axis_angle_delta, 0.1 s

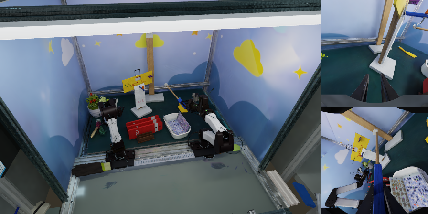R 234 -185 236, 74 64 -19, 15 -43 -89, 18. L 385 281 133, 80 -58 -16, -55 -82 17, 27. Camera -795 143 1051, 77 -12 -62, -15 -99 0

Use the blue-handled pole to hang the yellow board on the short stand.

right position: 1.6 -2.2 -1.4; rotation: -0.97 -0.19 -0.13 8.6; gripper: 0.0
left position: 0.5 -1.4 1.2; rotation: -0.05 -0.62 -0.78 12.2; gripper: 2.6
